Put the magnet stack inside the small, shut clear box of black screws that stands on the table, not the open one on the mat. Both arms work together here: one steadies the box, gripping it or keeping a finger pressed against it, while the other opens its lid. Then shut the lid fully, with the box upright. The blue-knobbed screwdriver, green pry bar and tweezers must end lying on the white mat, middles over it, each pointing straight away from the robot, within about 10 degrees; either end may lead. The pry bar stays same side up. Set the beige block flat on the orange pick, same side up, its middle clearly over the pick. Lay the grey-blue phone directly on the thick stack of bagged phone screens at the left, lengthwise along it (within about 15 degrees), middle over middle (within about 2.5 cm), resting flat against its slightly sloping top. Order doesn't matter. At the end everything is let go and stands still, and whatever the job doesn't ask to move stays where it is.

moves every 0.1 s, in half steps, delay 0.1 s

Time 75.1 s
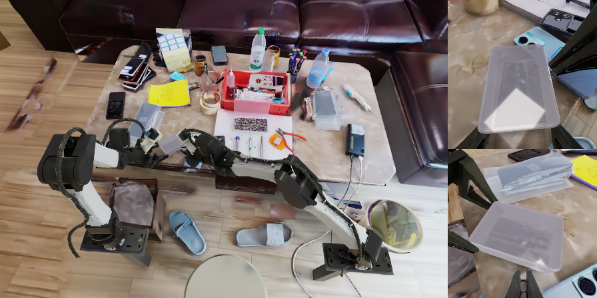C558 R466725393426545550557501582007 L448727391569554548558499419061

R486462507511500515500 L500494498
R486456509511500517500
R486456509511500517500
R488460507511498515500 L504502496
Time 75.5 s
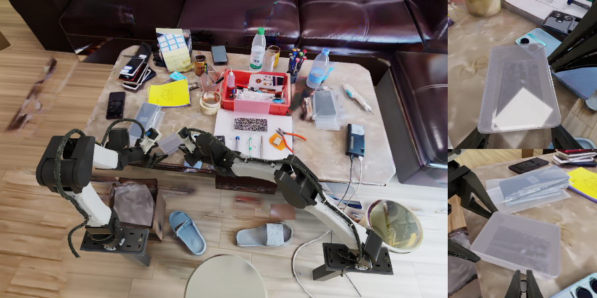C558 R464722394424539552557501582007 L448726391568554550559499420061

R490466505509498514500 L504500496
R492474504507498510500 L506500496
R494480502504500508500 L506500496
R496486500 L506500496
